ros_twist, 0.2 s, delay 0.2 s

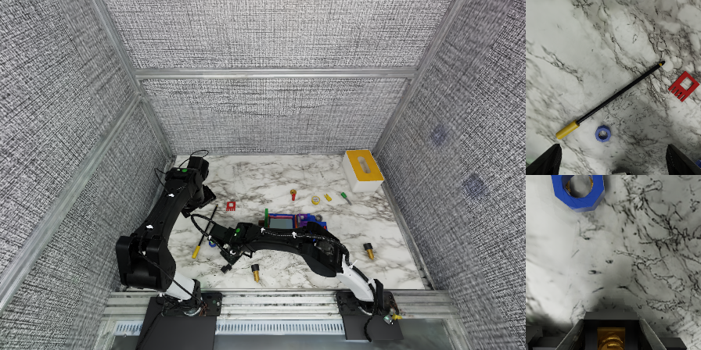R 179 176 26, 17 21 -96, 77 -64 -1, 40. L 301 304 180, 20 17 -97, 65 -76 0, 80. Camera -138 52 897, 64 0 -77, 0 -100 -1

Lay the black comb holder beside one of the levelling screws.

right_twist: {linear: {x: -0.014, y: -0.023, z: 0.059}, angular: {x: -0.05, y: 0.01, z: 0.00}}
right_gripper: {position: 0.053}
left_twist: {linear: {x: 0.111, y: -0.078, z: -0.010}, angular: {x: -0.07, y: 0.28, z: -0.72}}
left_gripper: {position: 0.080}
